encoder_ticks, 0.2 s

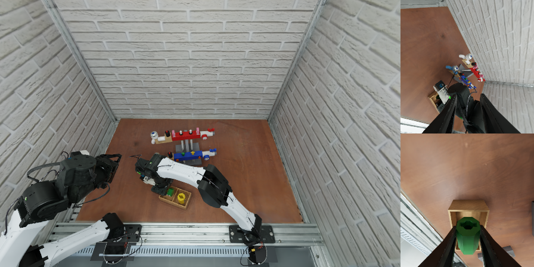R joints 67 132 119 -78 0 -4, 176 104 75, -1 -1 -100, 94 -33 0, 36. L joints -42 42 75 -70 -27 -87, 178 243 346, 84 -15 -52, 41 -45 79, 38. Camera -140 -73 889, 64 1 -77, 1 -100 0
2811,3549,3398,1159,2053,1999,36,1567,2525,2901,1254,1743,1061,38

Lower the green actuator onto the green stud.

2811,3538,3403,1154,2054,1999,1,1567,2525,2901,1254,1743,1061,39
